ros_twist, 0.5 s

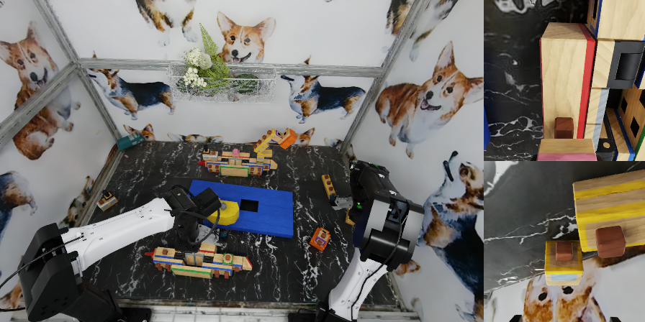R 305 -507 79, -27 -41 -87, 82 -58 1, 53. L 203 96 106, 3 3 -100, -100 3 -3, 31. Camera -49 -51 803, 65 0 -76, 2 -100 2

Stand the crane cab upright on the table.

right_twist: {linear: {x: 0.001, y: 0.000, z: -0.001}, angular: {x: 0.00, y: 0.00, z: 0.00}}
right_gripper: {position: 0.053}
left_twist: {linear: {x: 0.000, y: 0.001, z: 0.001}, angular: {x: 0.00, y: 0.00, z: 0.01}}
left_gripper: {position: 0.000}
